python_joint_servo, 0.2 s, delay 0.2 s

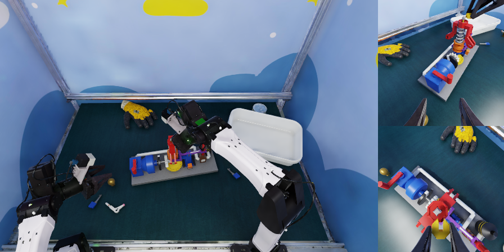R joints 37 98 94 -49 -7 -11, 346 -18 228, 40 46 -79, 76 -65 1, 22. L joints 17 42 32 -32 56 36, 233 234 198, 65 -66 -38, -71 -70 -1, 42. Camera -125 -58 883, 64 -1 -77, -1 -100 0
right.servo_j([0.651, 1.706, 1.636, -0.853, -0.129, -0.191])
right.gripper.move(0.022)
left.servo_j([0.303, 0.730, 0.564, -0.560, 0.971, 0.631])
left.gripper.move(0.042)

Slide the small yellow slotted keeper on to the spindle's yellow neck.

right.servo_j([0.654, 1.706, 1.635, -0.854, -0.138, -0.196])
right.gripper.move(0.000)
